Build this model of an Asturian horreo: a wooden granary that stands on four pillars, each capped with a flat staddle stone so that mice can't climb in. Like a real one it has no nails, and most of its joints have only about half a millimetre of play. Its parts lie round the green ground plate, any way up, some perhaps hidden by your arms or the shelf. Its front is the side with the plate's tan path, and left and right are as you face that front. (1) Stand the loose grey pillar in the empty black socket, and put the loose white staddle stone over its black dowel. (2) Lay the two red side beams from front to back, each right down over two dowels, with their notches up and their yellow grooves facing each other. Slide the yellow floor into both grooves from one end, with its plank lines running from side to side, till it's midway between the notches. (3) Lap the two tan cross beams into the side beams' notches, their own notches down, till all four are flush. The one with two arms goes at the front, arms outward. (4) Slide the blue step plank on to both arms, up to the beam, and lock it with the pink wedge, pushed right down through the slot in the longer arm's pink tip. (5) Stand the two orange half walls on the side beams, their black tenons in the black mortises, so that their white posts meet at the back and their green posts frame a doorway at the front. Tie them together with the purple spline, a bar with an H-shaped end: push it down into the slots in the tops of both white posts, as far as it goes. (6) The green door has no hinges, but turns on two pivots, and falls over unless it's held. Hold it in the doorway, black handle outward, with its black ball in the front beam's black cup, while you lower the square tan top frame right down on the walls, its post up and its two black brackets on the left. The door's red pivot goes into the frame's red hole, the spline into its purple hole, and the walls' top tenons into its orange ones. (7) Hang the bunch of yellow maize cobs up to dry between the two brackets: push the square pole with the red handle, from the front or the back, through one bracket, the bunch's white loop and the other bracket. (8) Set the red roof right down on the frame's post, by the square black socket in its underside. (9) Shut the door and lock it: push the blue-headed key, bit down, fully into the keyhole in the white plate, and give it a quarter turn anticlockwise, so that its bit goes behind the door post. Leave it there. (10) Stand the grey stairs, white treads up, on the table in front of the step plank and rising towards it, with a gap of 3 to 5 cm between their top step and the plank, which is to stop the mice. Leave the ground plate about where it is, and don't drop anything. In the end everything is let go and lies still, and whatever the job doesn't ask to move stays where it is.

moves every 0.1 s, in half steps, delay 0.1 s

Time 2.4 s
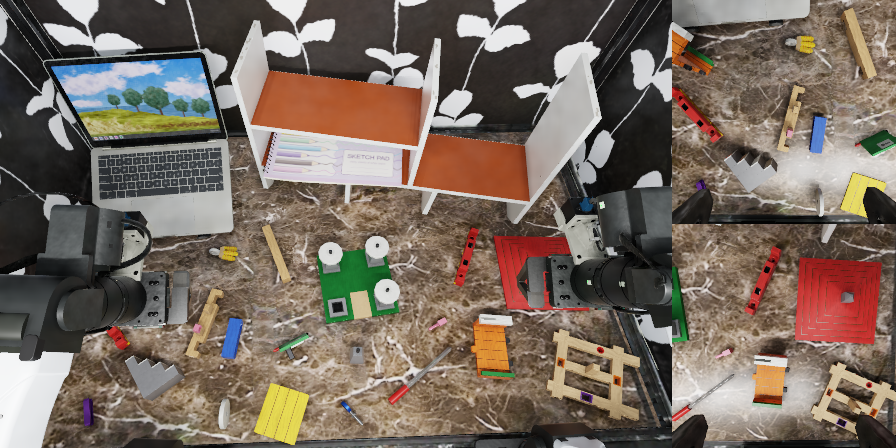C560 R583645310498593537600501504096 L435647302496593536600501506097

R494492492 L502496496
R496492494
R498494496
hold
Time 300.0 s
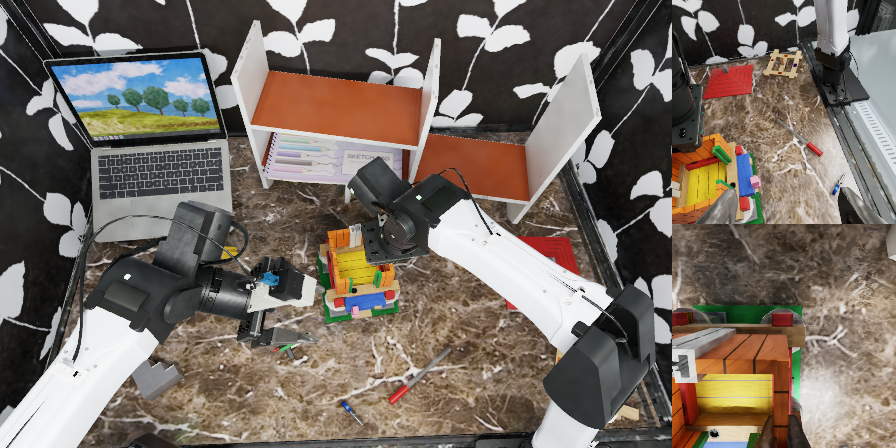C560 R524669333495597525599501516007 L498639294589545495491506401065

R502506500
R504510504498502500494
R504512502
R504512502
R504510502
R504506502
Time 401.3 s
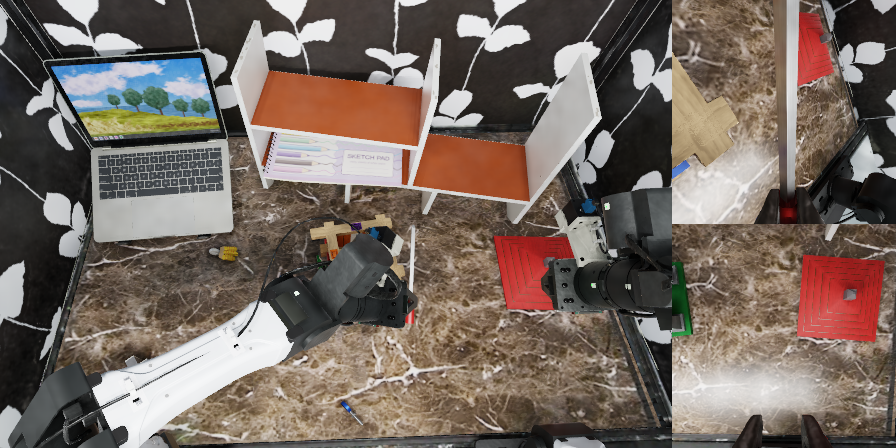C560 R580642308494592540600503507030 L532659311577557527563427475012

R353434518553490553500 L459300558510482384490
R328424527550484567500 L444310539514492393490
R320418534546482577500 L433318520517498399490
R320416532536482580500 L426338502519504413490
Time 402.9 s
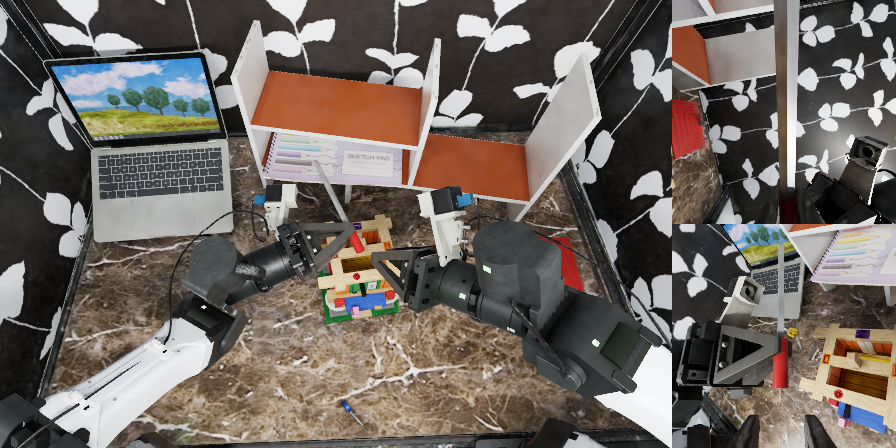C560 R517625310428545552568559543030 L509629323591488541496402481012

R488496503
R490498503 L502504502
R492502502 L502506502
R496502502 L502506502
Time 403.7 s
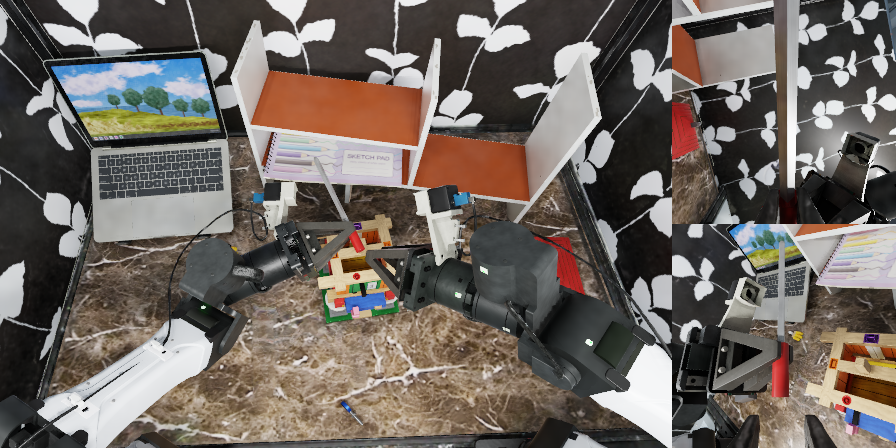C560 R515625310426543552567560544030 L509628323591487540495402480012

L500506502
L500506504
R492506508 L502506502
R483508513502500498500 L502506502
R477510517
R477504517
R481496515
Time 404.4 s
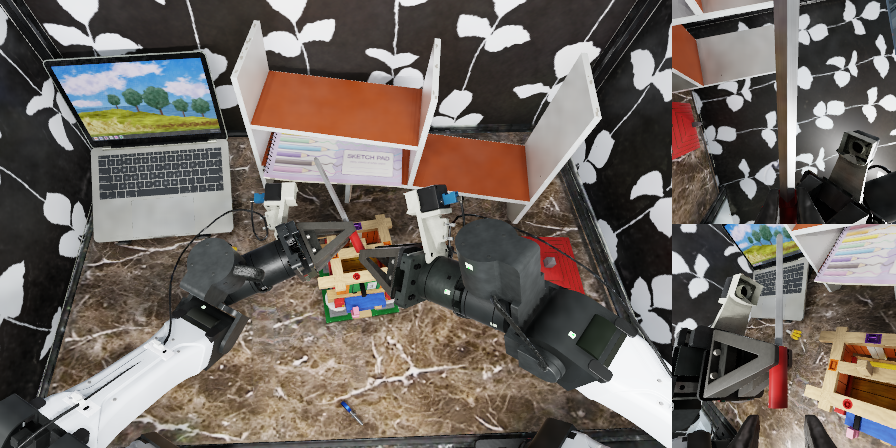C560 R513628312427545552568560543030 L509629323591487540495402480012

R487490511506500502500
R489488509506500502500
R487488509506500502500
R485490511
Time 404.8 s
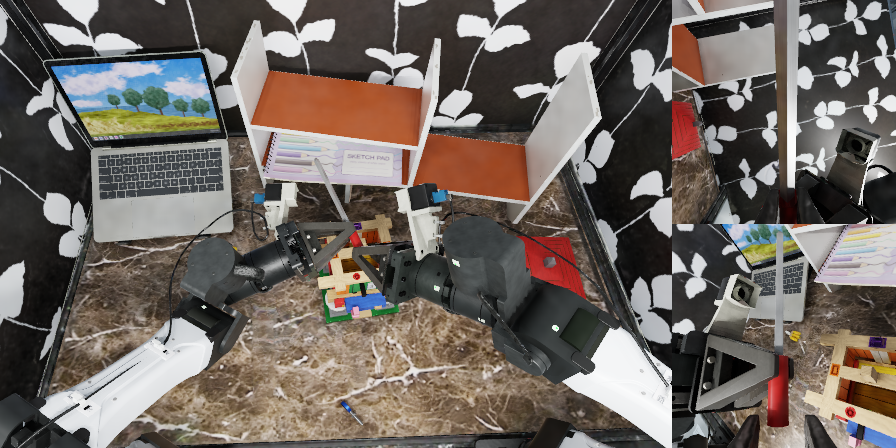C560 R511629314427545552568559543030 L509629323591488540495402481012

R487490511
R494486508
R498480506506500504500
R498478504506500504500
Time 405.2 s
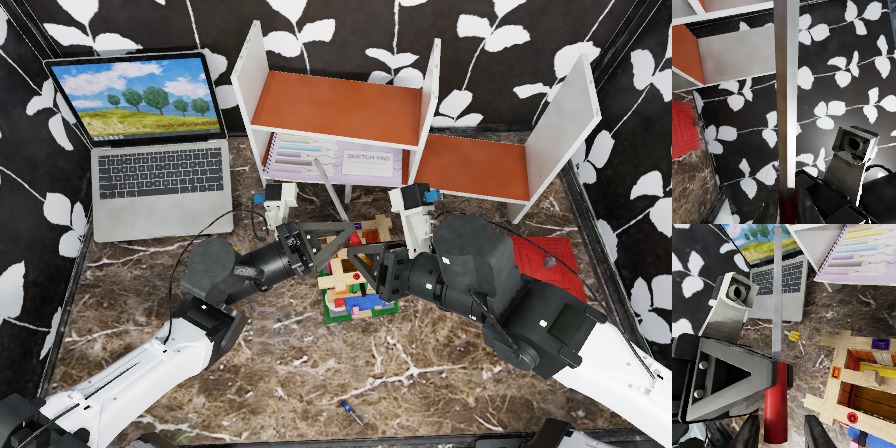C560 R509630315428545552568559543030 L509629323591488540495402481012

R498480504506500504500
R500482502
R500484502
R500486502
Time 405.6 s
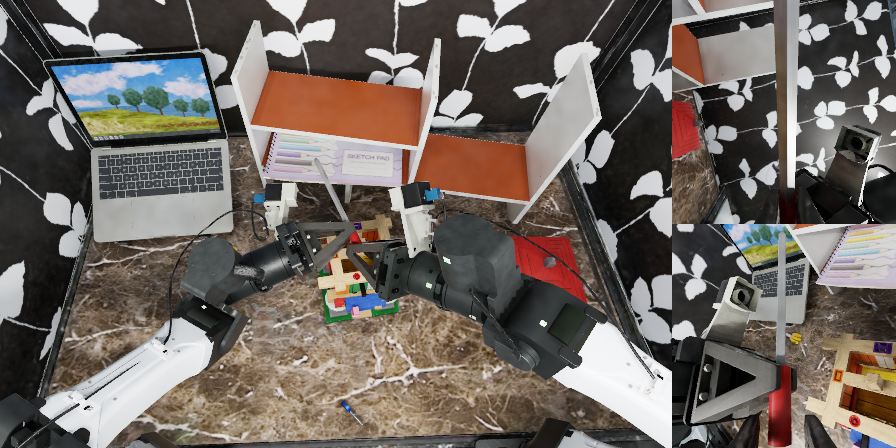C560 R509630315427544552567559544030 L509629323591488540495402481012

R500488500
R500488500
R502490500
R500490500
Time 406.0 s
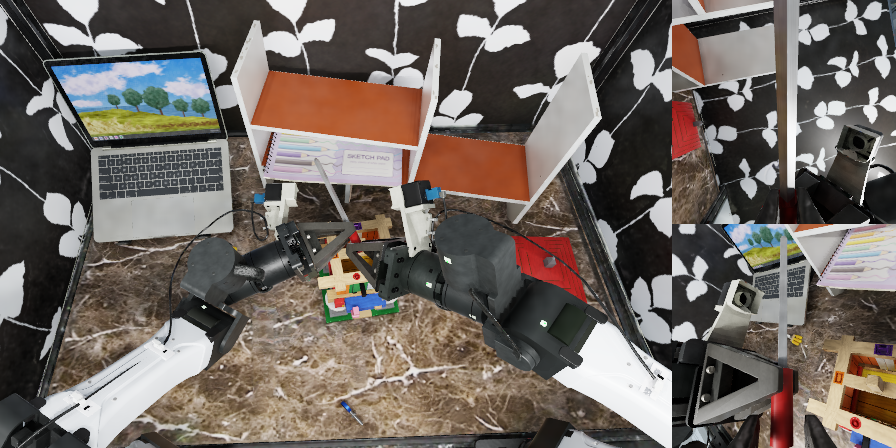C560 R509629315427543553567559544030 L509629323591488540495402481012

R500494500
R502496500
hold
hold
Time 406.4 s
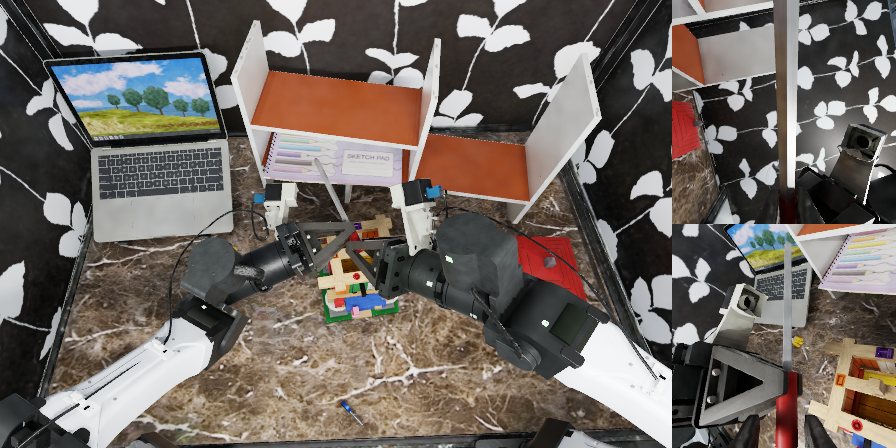C560 R509628315427543553567559545030 L509629323591488540495402481012

hold
R502500498500500500470
R502500498498500500470
R502500498498500500481
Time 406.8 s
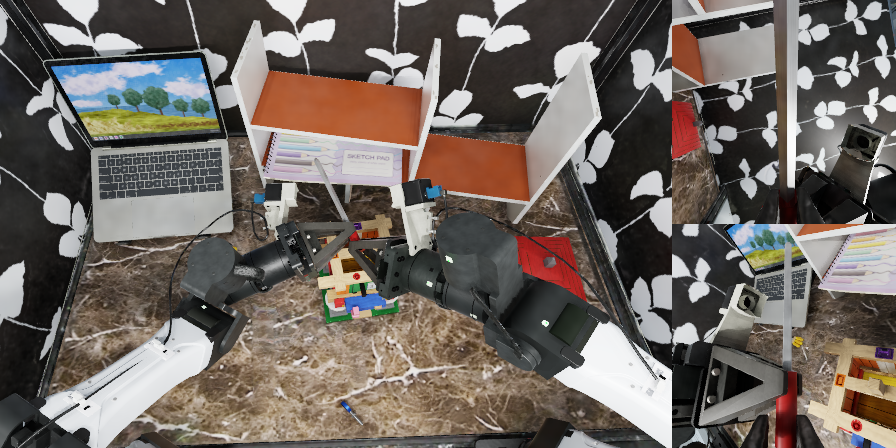C560 R509628316428543554568559544012 L509629323591488540495402480012

R498498498500498500489
R498498498500498500489
R498498498500498500489
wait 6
L500500500500500502516
L500500500500500502516
L500500500500498502514
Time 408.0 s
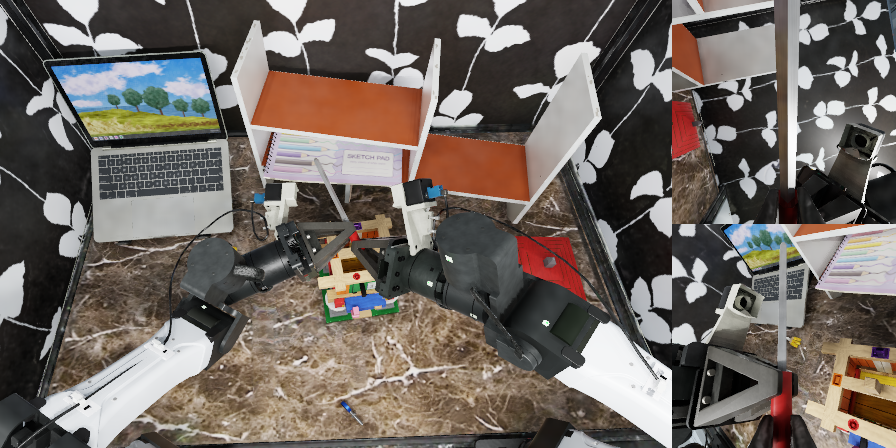C560 R509628315427543553567559545012 L509630323591488540496402482025

R502504500 L500496500
R502504502 L498494500
R502504502 L498494500
R502504502 L498494500
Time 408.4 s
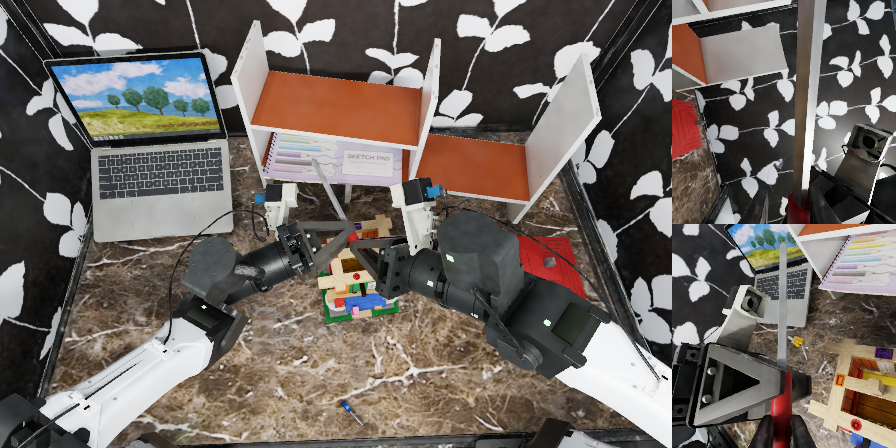C560 R509628315427543553567559545012 L509630323591489540496402481026

R502504502 L486496495
R502504502 L476498491
R502504502 L469500484
R502504502 L465506482
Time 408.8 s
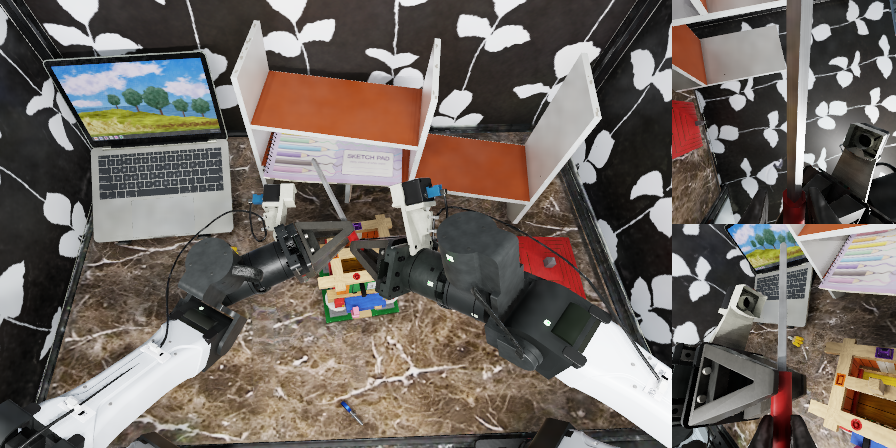C560 R509628315427543553567559545012 L507629323590488541496402480026

R502504502 L469510482
L477508483
L481508483
L481508483
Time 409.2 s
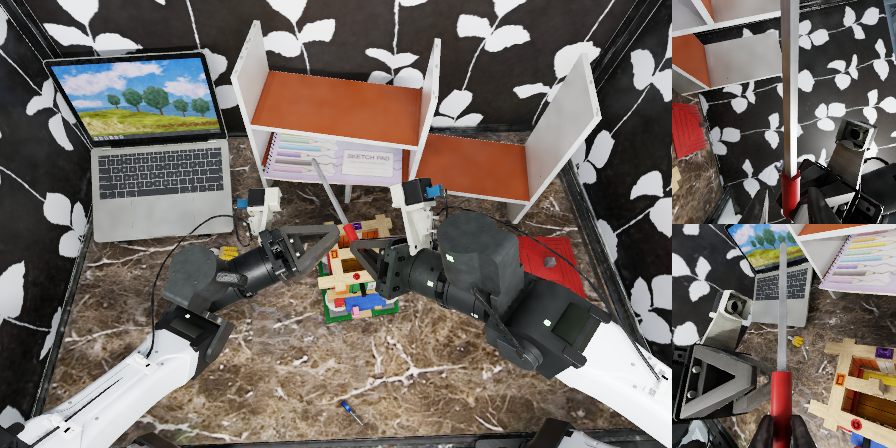C560 R509628315427543553567559545012 L503630321590488542497402480026

L481508483
L481508483
L485506485
L491506487
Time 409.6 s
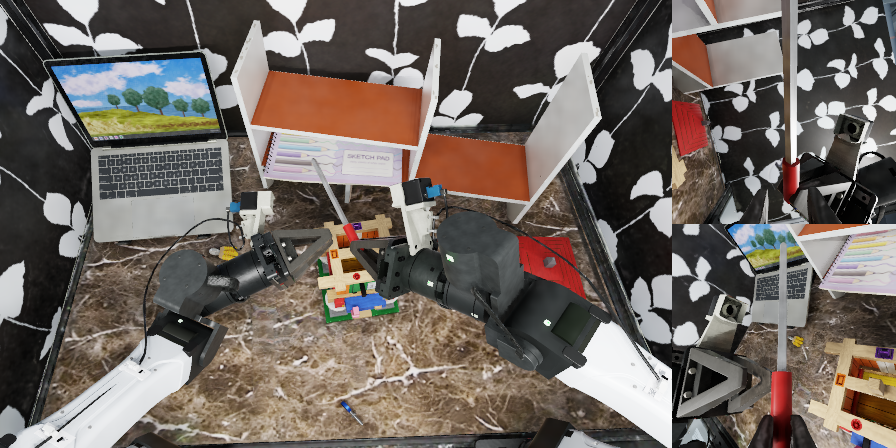C560 R509628315427543553567559545012 L501630320590489542497402480026

R500504500 L495504490
L496504492
L496504492
L496504492
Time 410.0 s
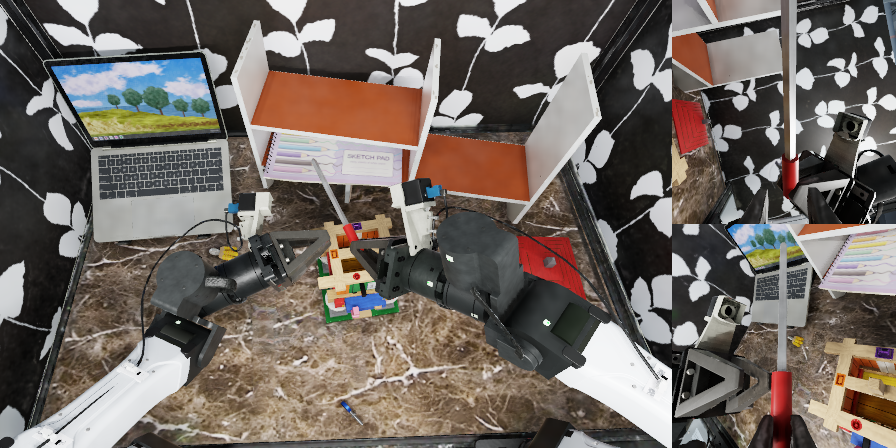C560 R509628315427543553567559545012 L500631320590489542497402480026

L496500494
L498496496
L498492498
L500496498
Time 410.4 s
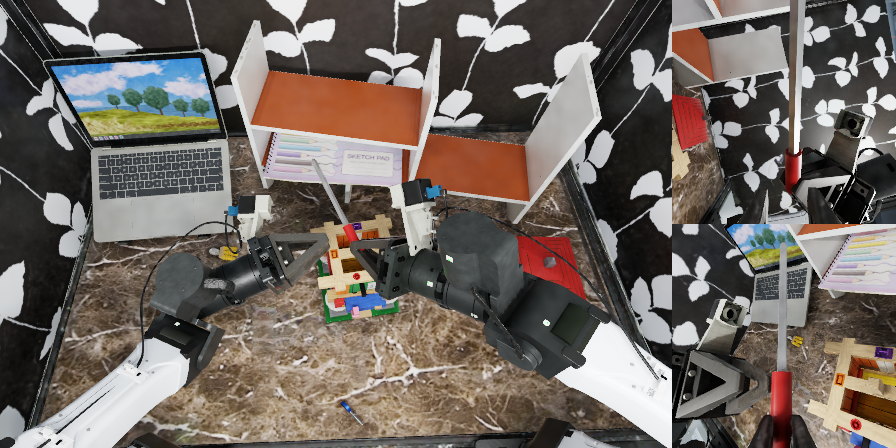C560 R509628315427543553567559545012 L500631319591489541496402481026

hold
hold
hold
hold
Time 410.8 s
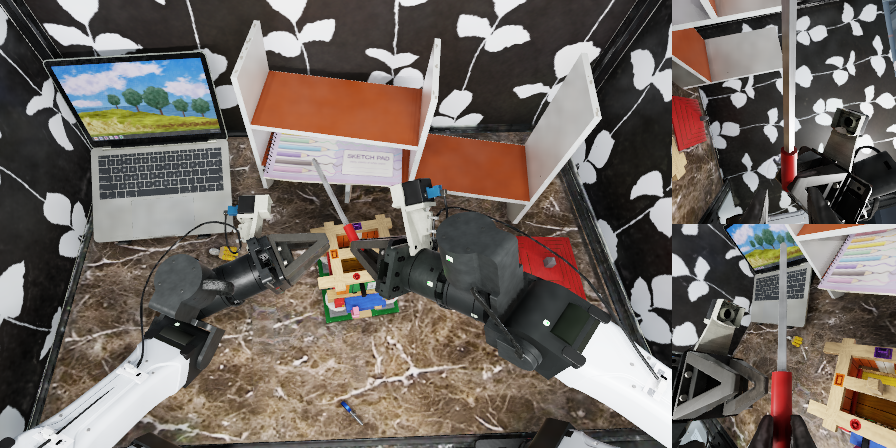C560 R509628315427543553567559545012 L500631319591488541496402480026

L488538533477484515518
L476574567456468530518
L459586588442458539512
L449584595439452545500
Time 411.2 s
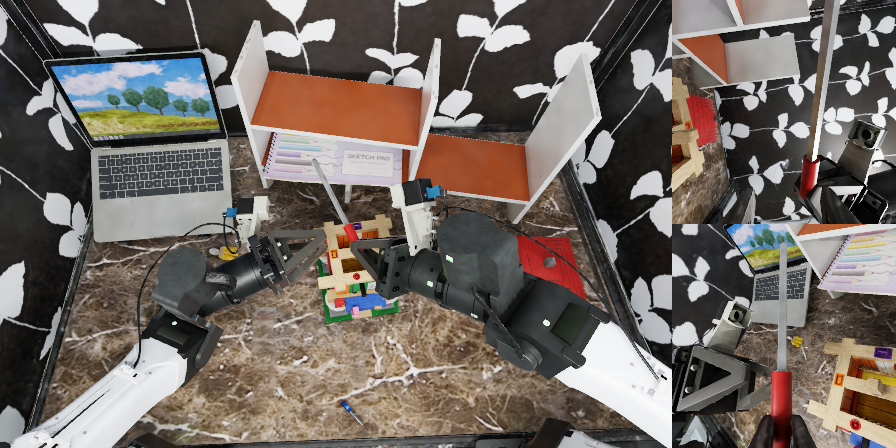C560 R509628315427543553567559545012 L498636324587502549505400494044

L435588585435452549500
L428602572429454550500
L415620557421456552500
L406630543415456551500
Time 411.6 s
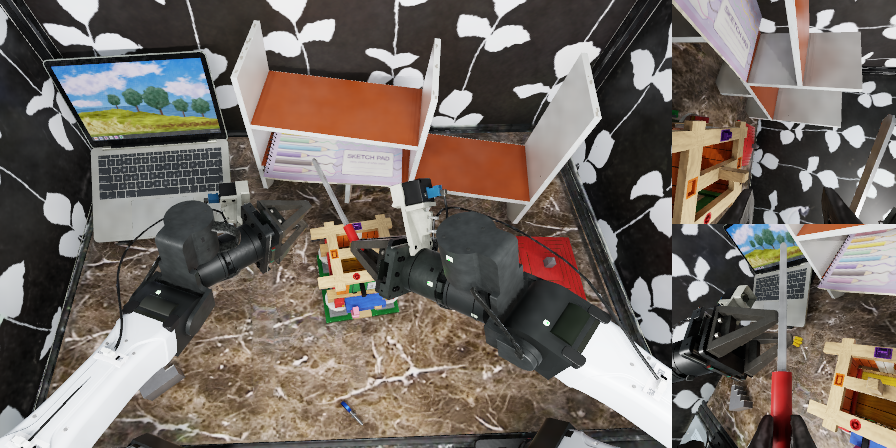C560 R509628315427543553567559545012 L488643338571532563521405524044

L395634524407456551500
L387634510403456551500
L378634493397456549500
L371634479391456544500
